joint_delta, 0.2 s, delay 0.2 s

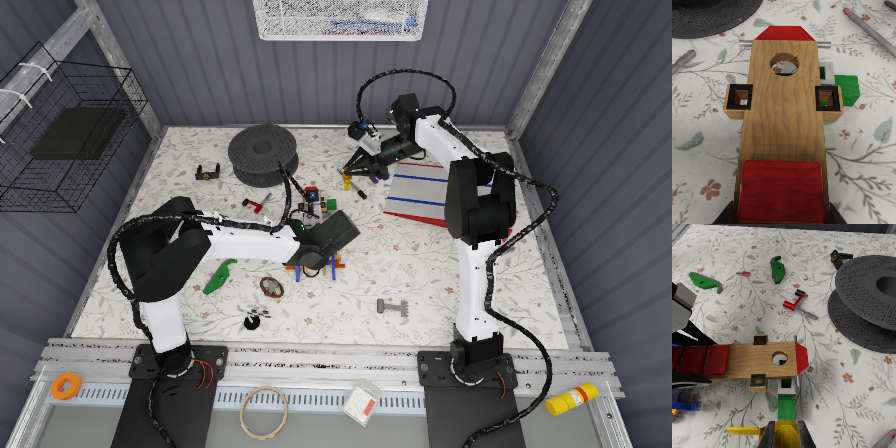R joints 14 124 107 -55 -59 -71, 419 -52 159, -6 86 -50, 100 7 0, 13. L joints -58 106 62 -20 -44 -53, 308 32 61, 75 11 -65, 11 -99 -4, 48. Camera -189 -47 818, 56 3 -83, 3 -100 -1

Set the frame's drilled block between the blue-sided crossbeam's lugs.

R500500500500500500487 L505522521538525528457
